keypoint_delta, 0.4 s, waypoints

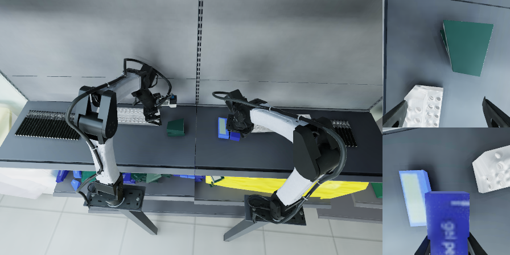R 210 771 495, 9 94 34, 98 -2 -19, 35. L -134 767 561, 32 95 0, 7 -2 -100, 91. Camera 855, 1 84 54, 100 -2 0

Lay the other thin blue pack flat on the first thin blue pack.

R468505540521499493454500512 L436492520497502496514495505
